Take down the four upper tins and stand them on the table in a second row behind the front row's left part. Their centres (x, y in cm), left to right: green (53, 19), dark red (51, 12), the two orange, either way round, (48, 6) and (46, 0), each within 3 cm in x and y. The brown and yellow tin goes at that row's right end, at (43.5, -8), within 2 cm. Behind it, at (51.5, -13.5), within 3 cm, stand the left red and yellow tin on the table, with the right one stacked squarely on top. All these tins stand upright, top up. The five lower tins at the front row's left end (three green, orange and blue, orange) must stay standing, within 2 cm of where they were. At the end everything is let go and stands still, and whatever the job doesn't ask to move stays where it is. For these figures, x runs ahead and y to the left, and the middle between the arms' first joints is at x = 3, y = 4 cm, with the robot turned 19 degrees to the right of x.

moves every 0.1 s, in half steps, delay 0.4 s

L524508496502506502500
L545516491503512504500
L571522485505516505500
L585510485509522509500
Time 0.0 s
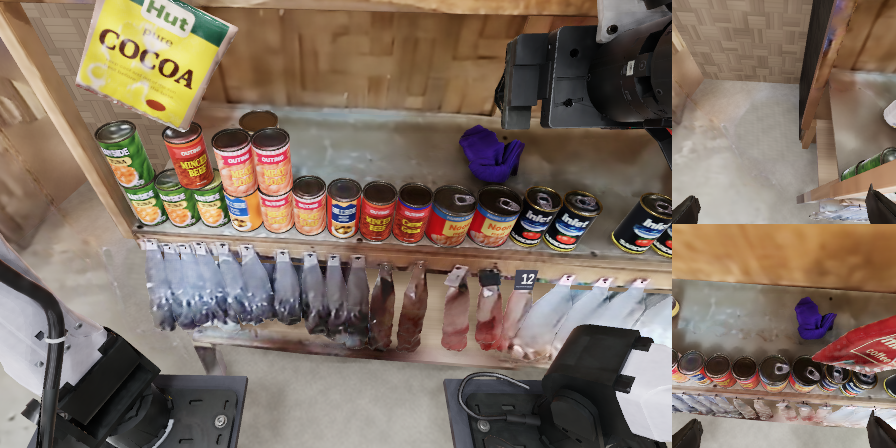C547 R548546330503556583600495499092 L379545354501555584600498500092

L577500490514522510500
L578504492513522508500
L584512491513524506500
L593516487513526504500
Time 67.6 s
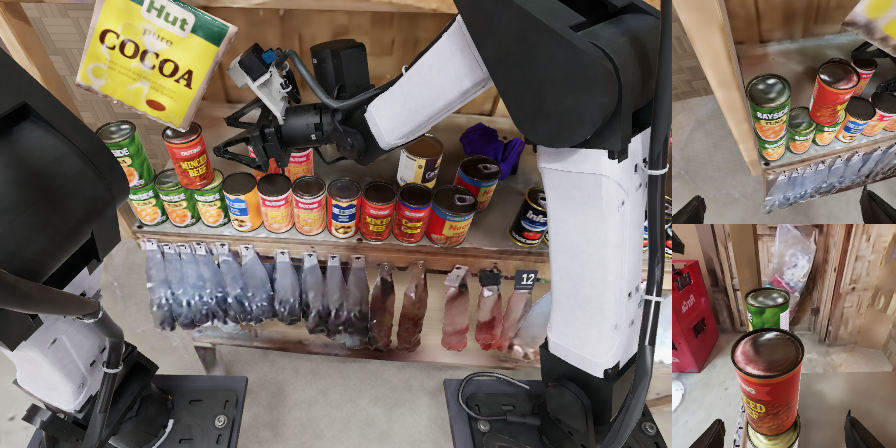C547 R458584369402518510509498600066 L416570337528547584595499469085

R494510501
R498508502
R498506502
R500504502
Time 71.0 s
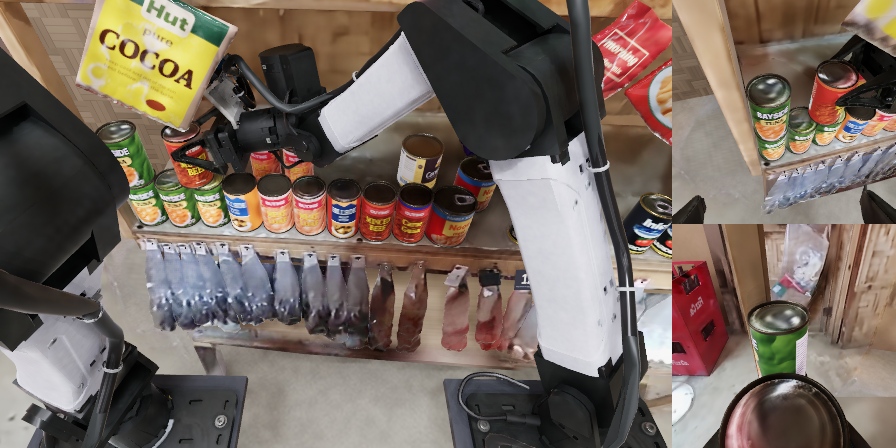C547 R442585368402519506506502600055 L416570337528547584595499469085

R463496577503534508490
R463496577504532510490
R461492577506532511490
R469482562508526511490
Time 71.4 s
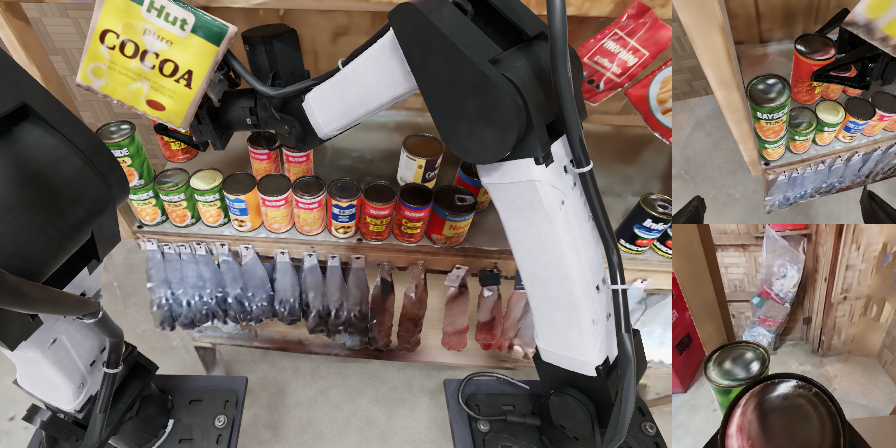C547 R436580377403515517517499599055 L416570337528547584595499469085

R482484566507522509490
R489480575508520511490
R501480583507514509490
R510488579505508505490
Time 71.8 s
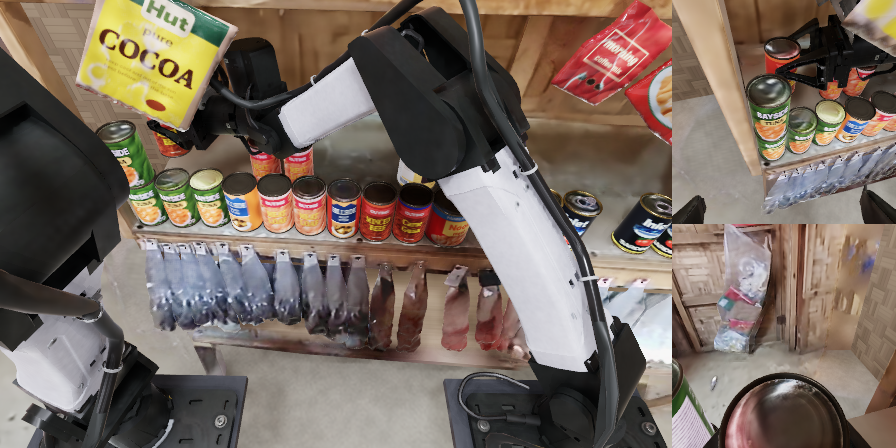C547 R430585386406515530531500595055 L416570337528547584595499469085

R536486586505500503490
R554478587507492503490
R546468562509490505490
R548464547510482502490
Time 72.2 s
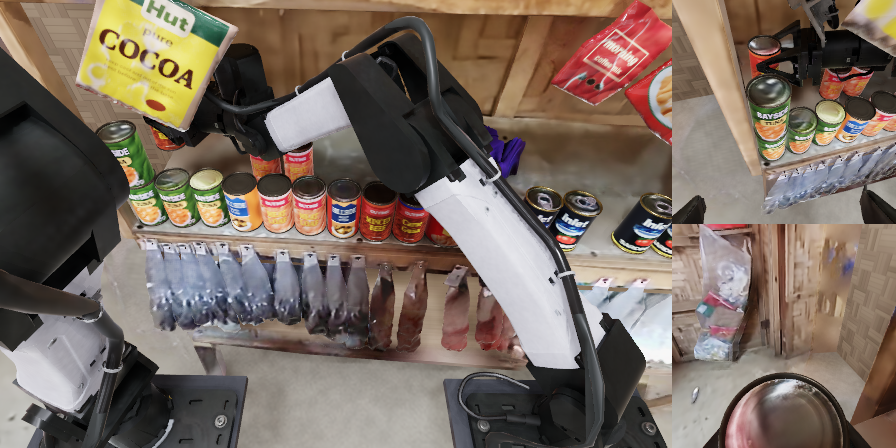C547 R425588395409513538539500592055 L416570337528547584595499469085

R551466539510474500490
R547468531510468502490
R562474531512466502490
R574480533512464502490
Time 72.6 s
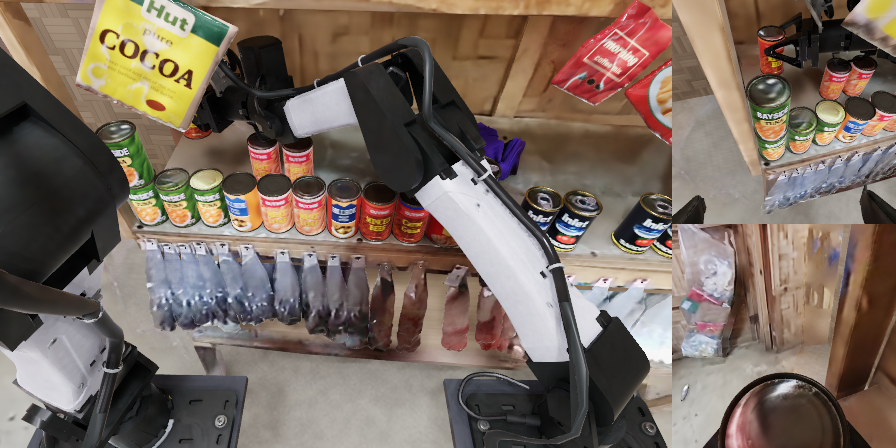C547 R433593410410517540541503591055 L416570337528547584595499469085

R556476520513470504490
R554480508515468506490
R555486500513466506490
R548506486511466504490
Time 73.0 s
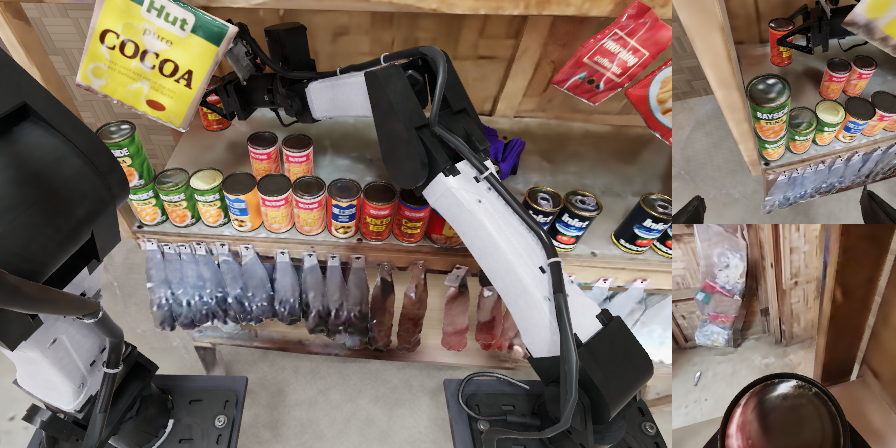C547 R441593417406519530531504595055 L416570337528547584595499469085

R544522481509470505490
R539528480507474503490
R527520482505480503490
R519524477505482503490
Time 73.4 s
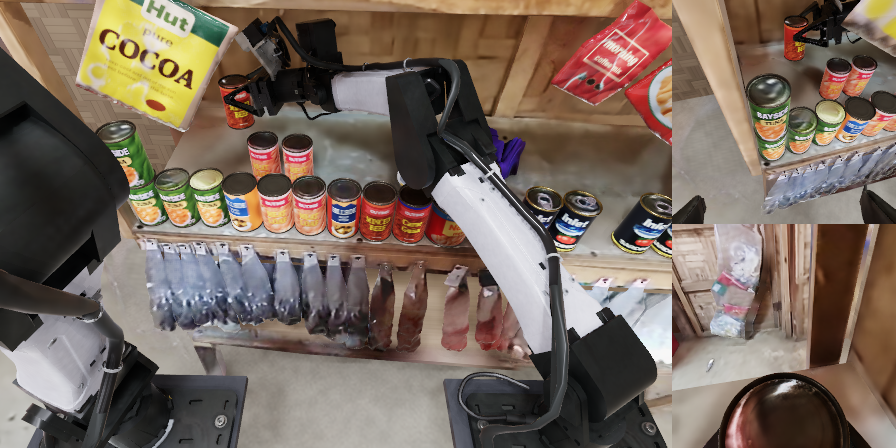C547 R450596421404519519520504598055 L416570337528547584595499469085

R514526475505484503490
R513528478505486503490
R513522482505488503490
R512520486505490503490
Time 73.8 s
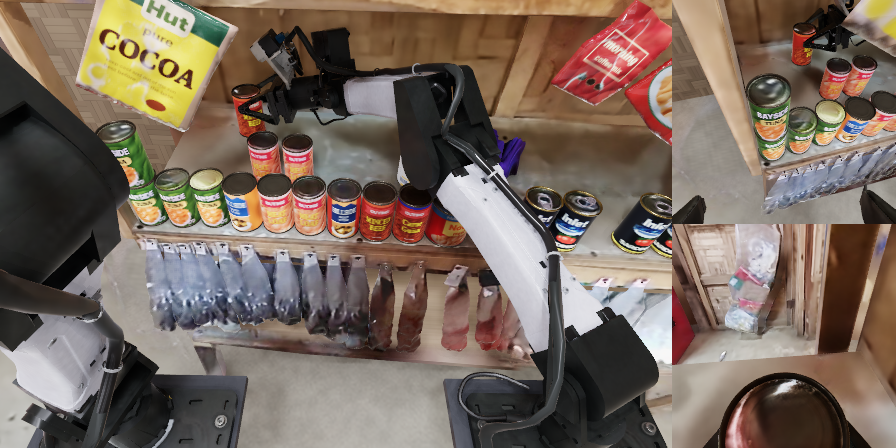C547 R455600420402519512512503599055 L416570337528547584595499469085

R510518488505492503490
R509520491505492503490
R508522489503492504490
R506520489503492504490
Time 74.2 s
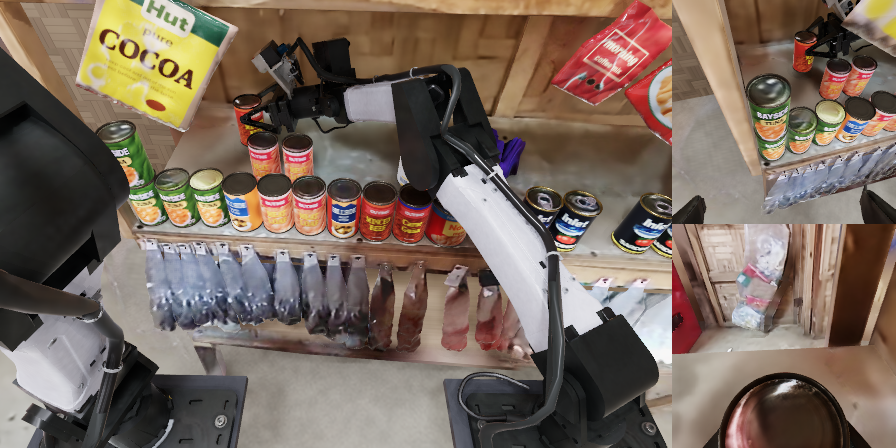C547 R455604417402518508508503600055 L416570337528547584595499469085

R507510491503492504490
R507502491503492504490
R507498491503492504490
R507498491503494504490
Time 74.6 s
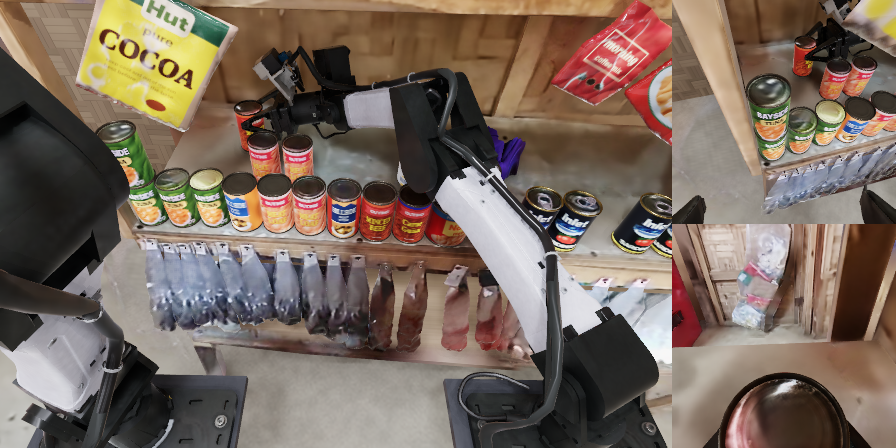C547 R455606417402518507508503600055 L416570337528547584595499469085

R507498491505494503490
R507500493502494502490
R507498495
R508498499
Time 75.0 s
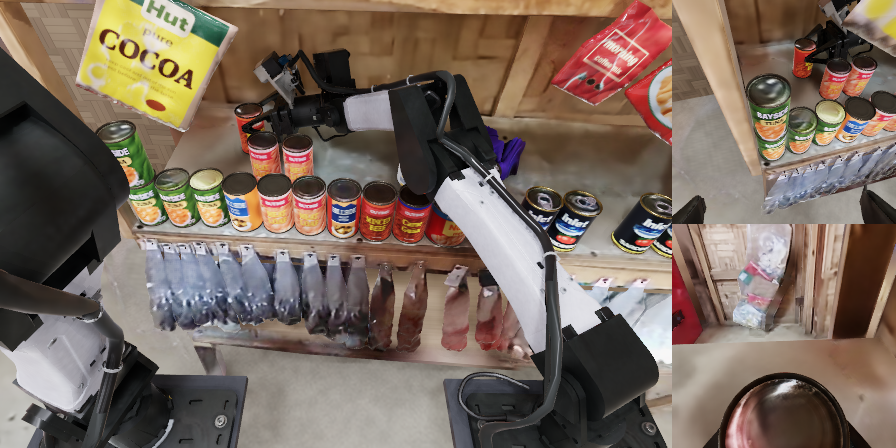C547 R455608417402518507507502600055 L416570337528547584595499469085

R506500501
R505498503
hold
hold
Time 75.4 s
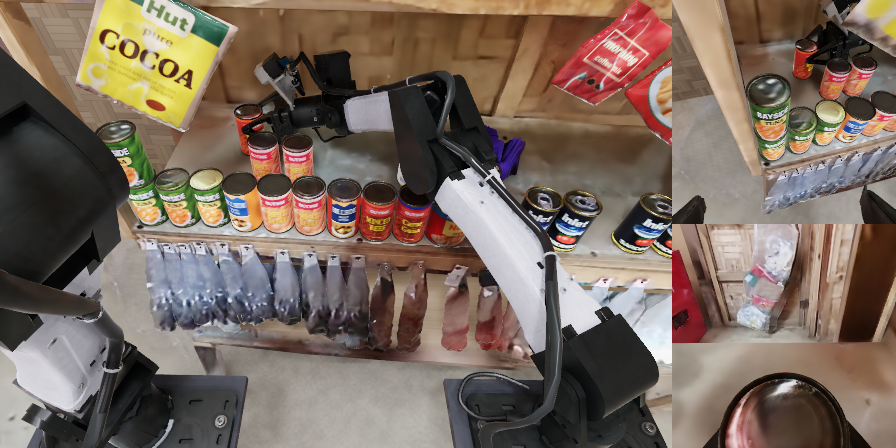C547 R455608416401516504504501600055 L416570337528547584595499469085

hold
hold
R503470506504502501514
R505442509509504503514
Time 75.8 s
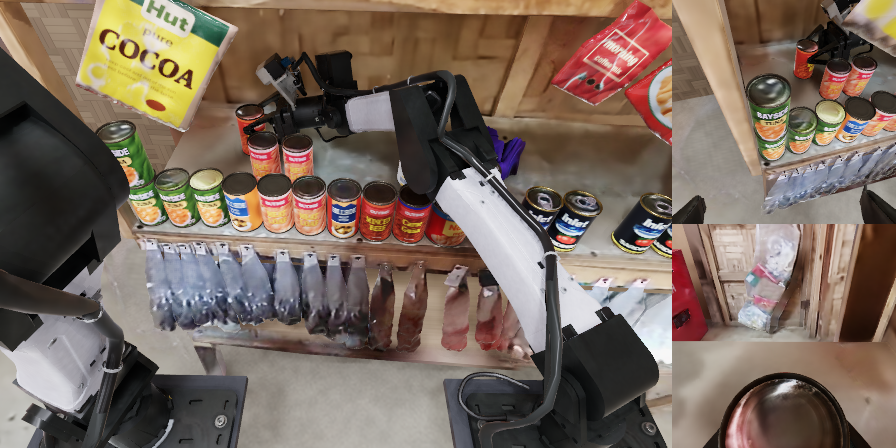C547 R456608416401516503503501600055 L416570337528547584595499469085

R518422509509504505510
R526402508511504504500
R528384510515500506500
R528378508517498505500
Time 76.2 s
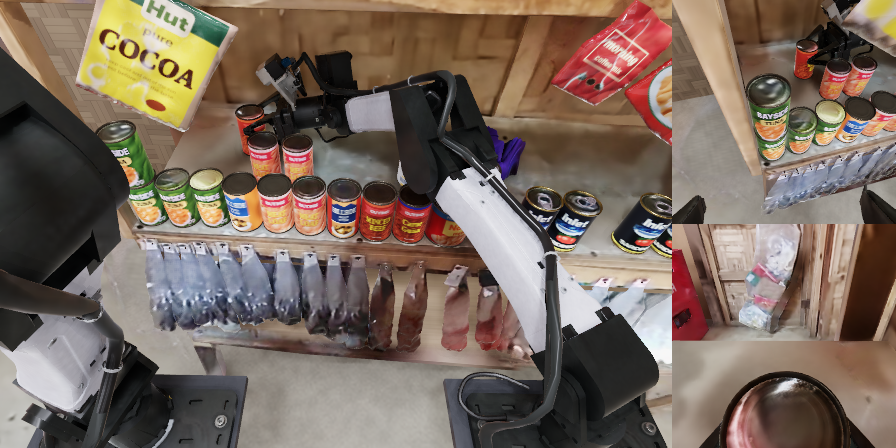C547 R456608416401516503503501600062 L416570337528547584595499469085

R521430505509494503500
R514474502502490502500
R505436491511486504500
R499394482520482509500
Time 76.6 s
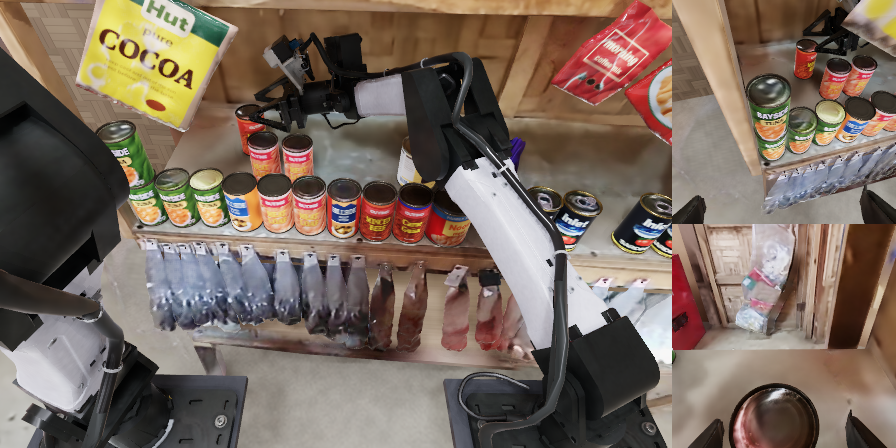C547 R460599417401516505505501600067 L416570337528547584595499469085

R481406458520476509500
R462412441520472509500
R461426443517476507500
R449438433517474507500
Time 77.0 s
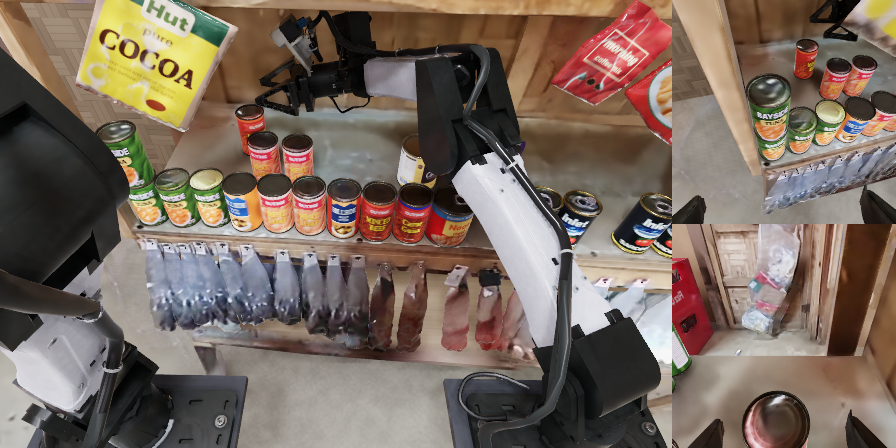C547 R464592417401517501501502600067 L416570337528547584595499469085

R441448422515474508500
R438456417513472506500
R456458436511480506500
R454464438513480506500
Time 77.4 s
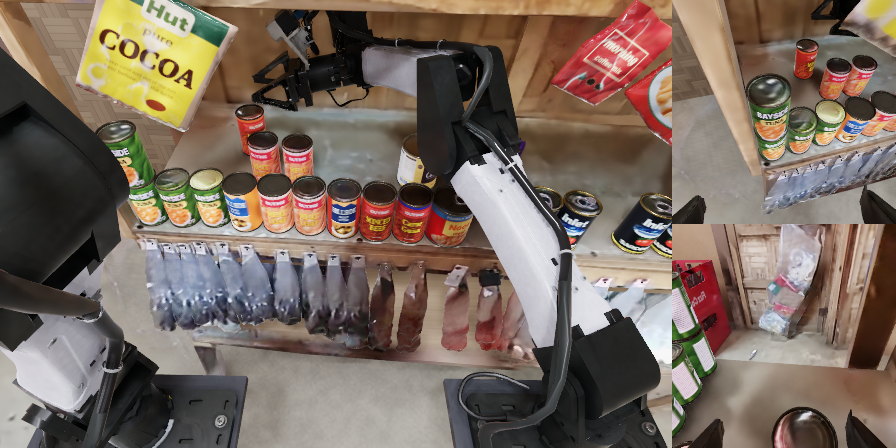C547 R462589411402516491491503600067 L416570337528547584595499469085

R451468433513480504500
R444470424511478504500
R450462437513482506500
R447454435515484506500
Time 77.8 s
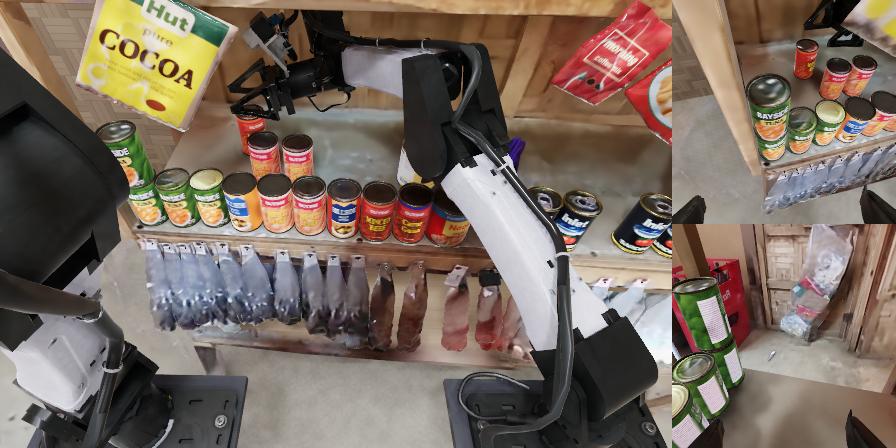C547 R454588401403516480480502598067 L416570337528547584595499469085

R447450433515484504500
R443446432515484504500
R439460433516486501500
R443466444516490500500
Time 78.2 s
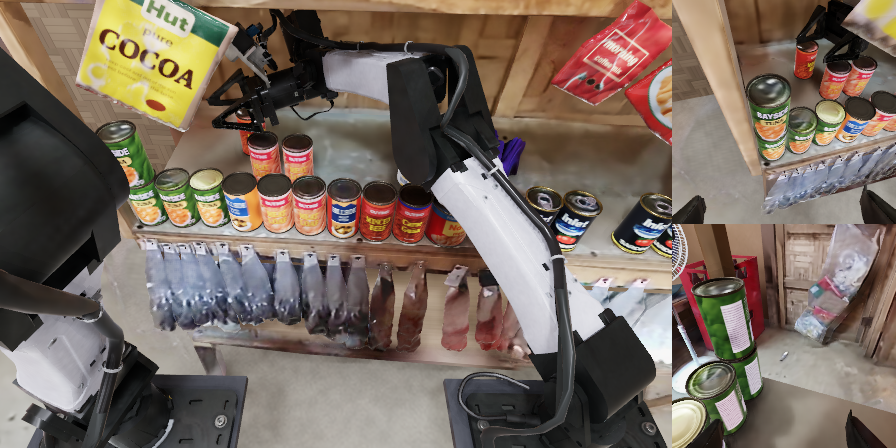C547 R447589392406516472471501596067 L416570337528547584595499469085

R453478457514496498500
R461478470514498500500
R473478482512500500500
R477482483510500498500
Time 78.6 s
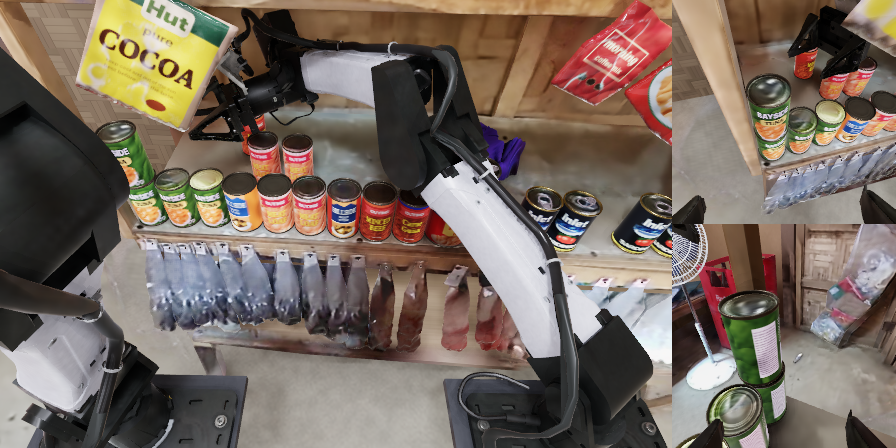C547 R439588382409518464463502593067 L416570337528547584595499469085

R479486485508502497500
R477486483510502496500
R477488481508502497500
R477488481507500495500
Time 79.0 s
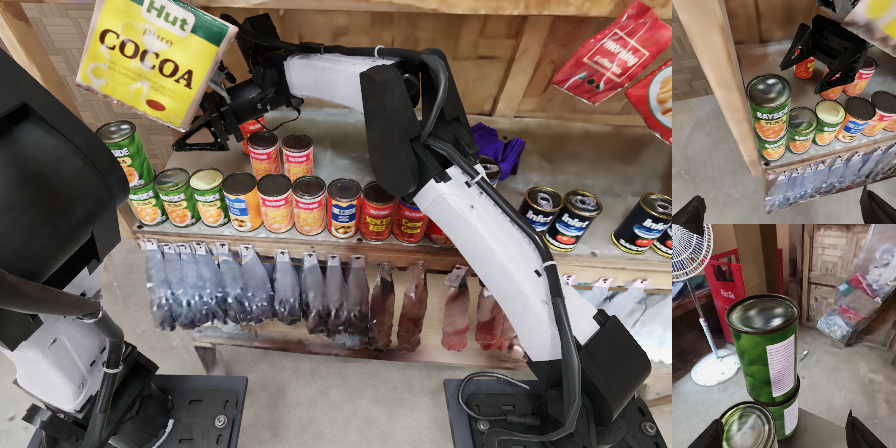C547 R435589377410521462461502592067 L416570337528547584595499469085

R479490481505500495500
R477484485510500498500
R478486489510500500500
R481484493508500501500
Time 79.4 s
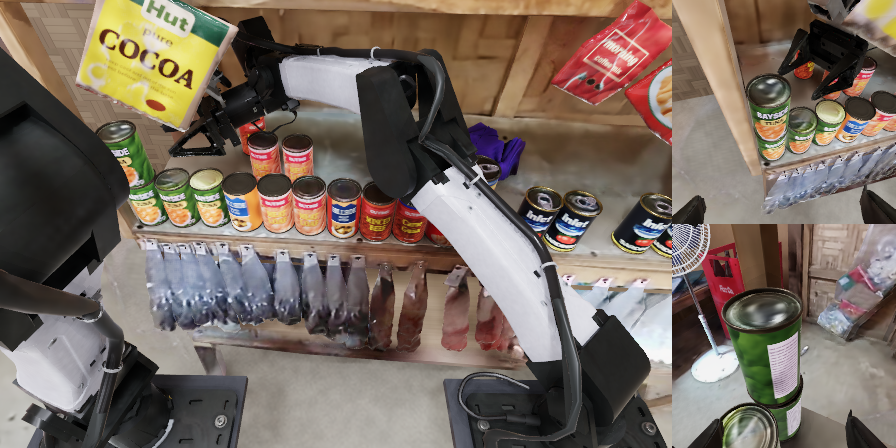C547 R434590376410524463462502592067 L416570337528547584595499469085

R485482494509500503500
R485482494509500503500
R485486494509500503500
R485486494509500503500
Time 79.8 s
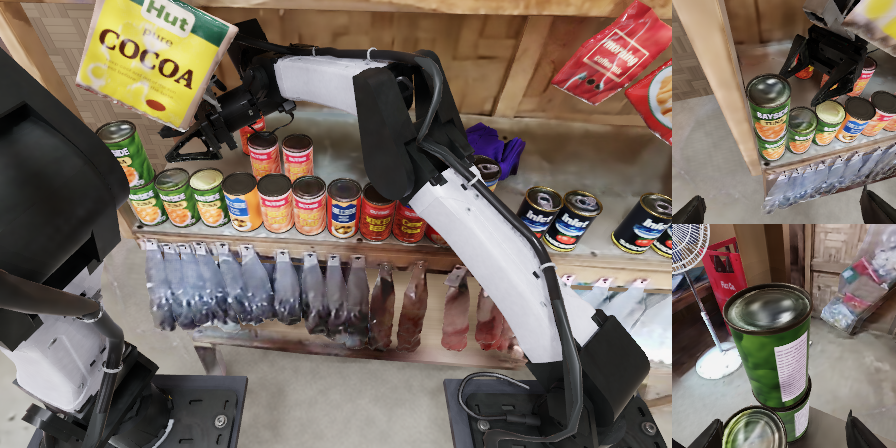C547 R433592374411527462462505592067 L416570337528547584595499469085

R487484494507500503500
R491486497
R498486498
R500486502
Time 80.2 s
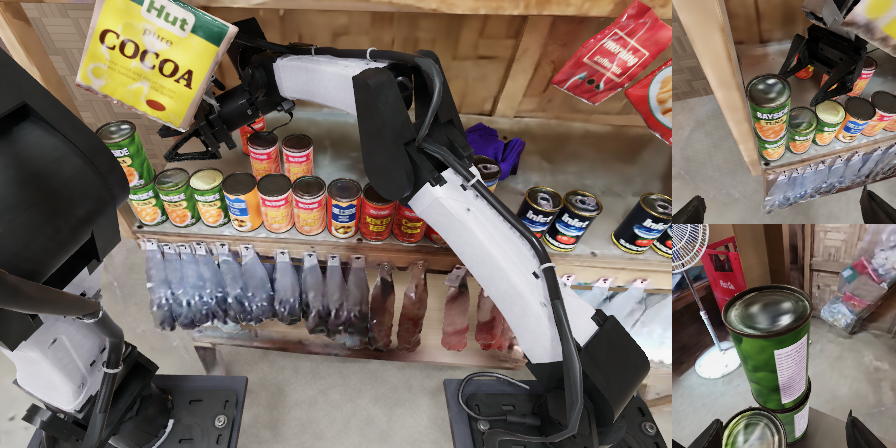C547 R432591374411527463462504593067 L416570337528547584595499469085

R500488502
R502490500
R502490500
R502492500
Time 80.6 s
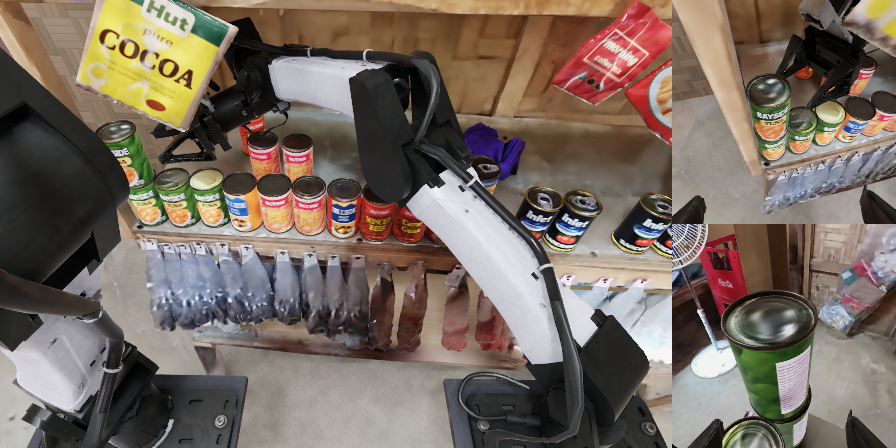C547 R430591373411527463462502592067 L416570337528547584595499469085

hold
R502510500
R502512500
R502512500
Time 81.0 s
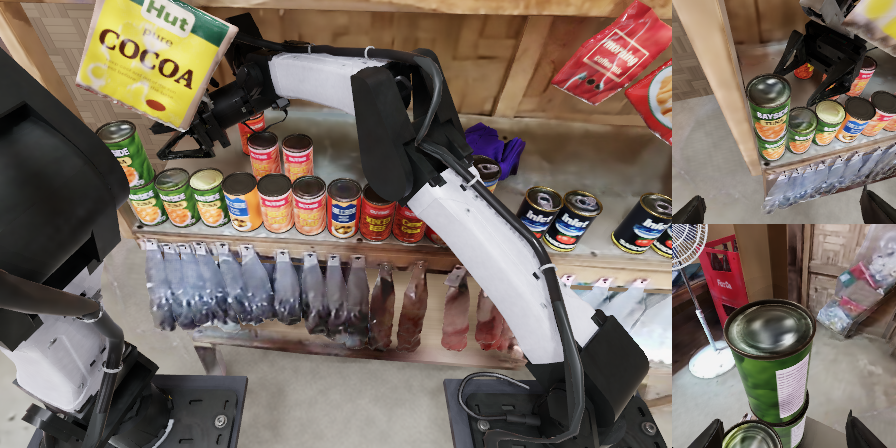C547 R430589373411527463462500593067 L416570337528547584595499469085

R500508500
R500506500
R500506500
R500506500
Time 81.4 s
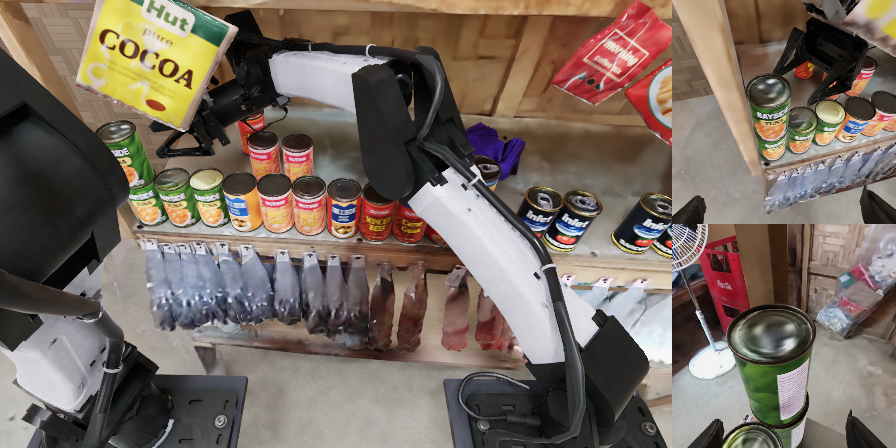C547 R430589373411527463462500593067 L416570337528547584595499469085

R500506502
R490498489501502494508
R479488479502504490508
R473492472502508486500
R471488468502512488500
R476480475503514491500
R483478484501518494500
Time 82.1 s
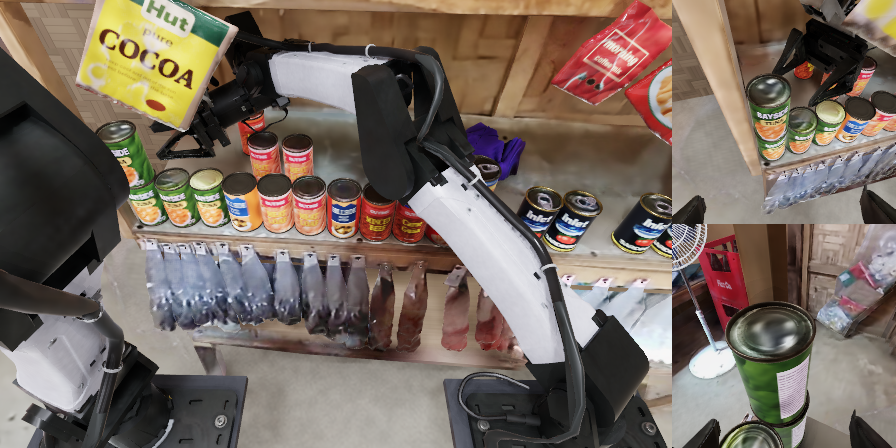C547 R430590373411528464463502593073 L416570337528547584595499469085

R477490495499514496500
R473502498497510494500
R474508500497506496500
R465488497502504502500
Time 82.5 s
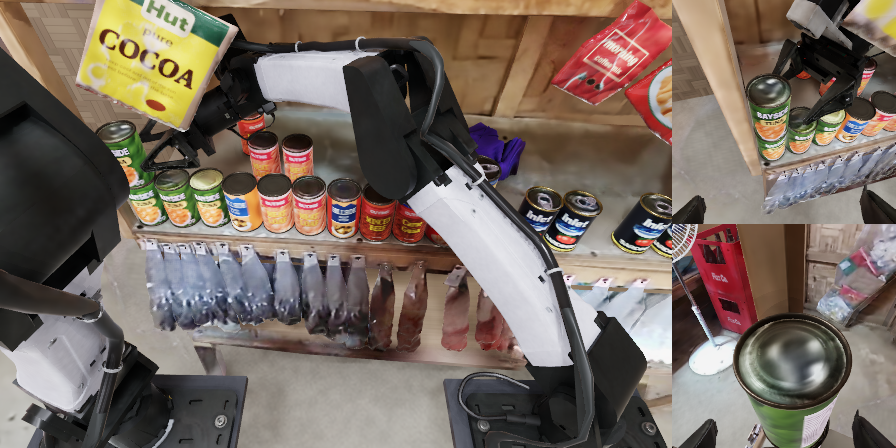C547 R426590368411533468466502594075 L416570337528547584595499469085

R461474496505504503500
R467484497505502503500
R478504499
R487520506
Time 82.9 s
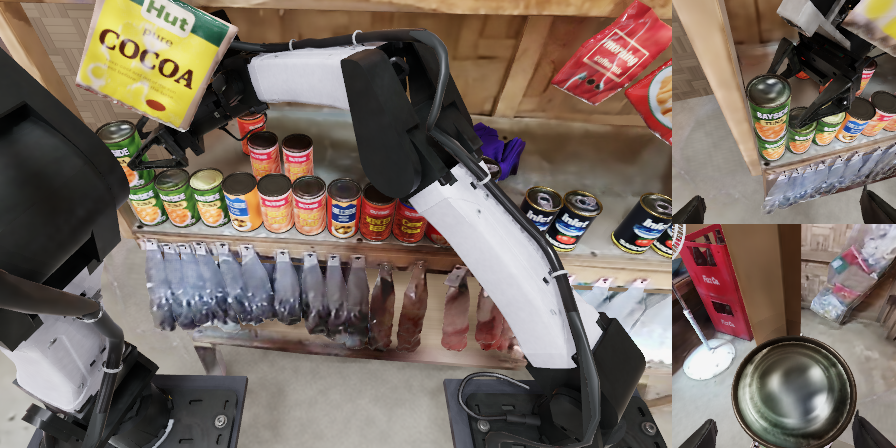C547 R423588367410534471471503596075 L416570337528547584595499469085

R491524509
R491524509
R491526507
R493524505
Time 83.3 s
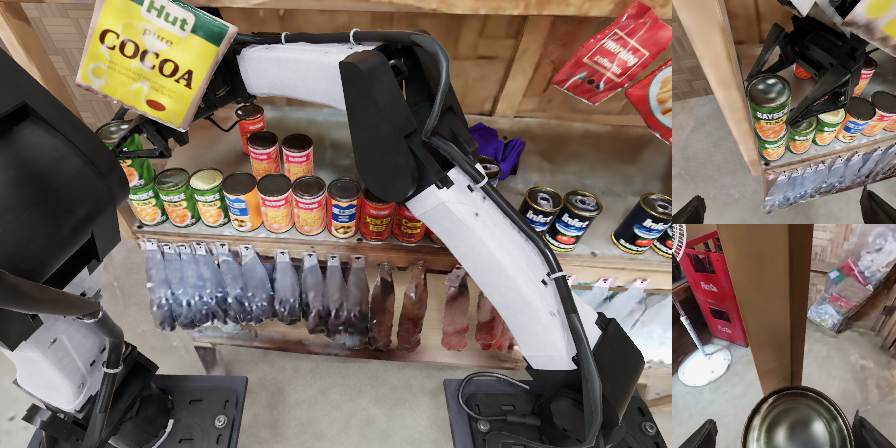C547 R420582365409532472471500596075 L416570337528547584595499469085

R496516503
R498504500
R498496498
R498496498
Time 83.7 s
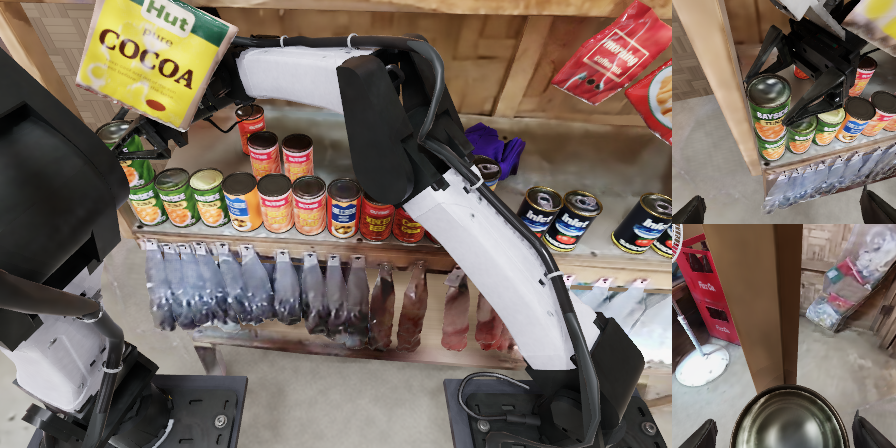C547 R419584366409532473471500596075 L416569337528547584595499469085

hold
hold
R500504498
R502504498
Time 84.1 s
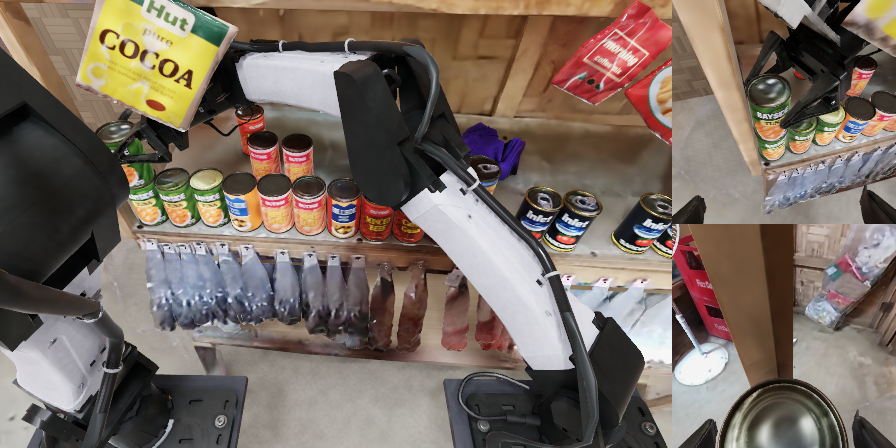C547 R419585367409533473472500596075 L416569337528547584595499469085

hold
hold
hold
R500490500502500500467
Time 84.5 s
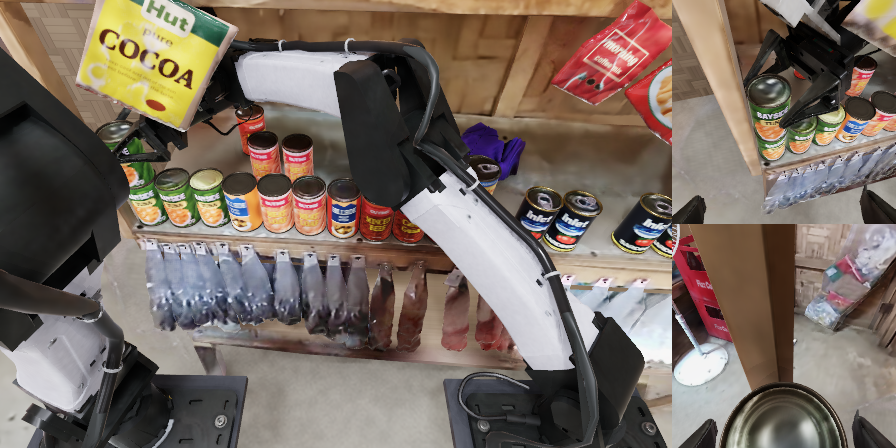C547 R419585367409533473472500596075 L416569337528547584595499469085

R500480500505500503467
R498464502505500505485
R498452502505500505489
R506446515505500509489
R515444528506500513489
